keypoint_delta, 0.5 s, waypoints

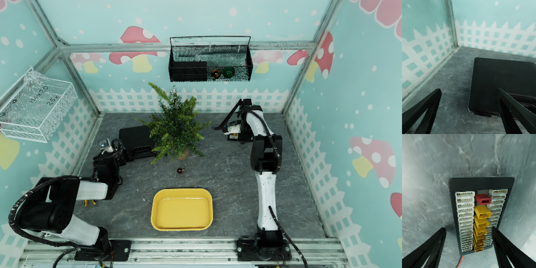R 227 847 664, 1 98 20, 6 -20 98, 73. L -411 762 511, -33 27 90, 94 0 34, 91. Camera 873, 0 78 63, 100 0 0

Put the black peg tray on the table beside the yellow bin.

R500501501504485571496513435 L500500500
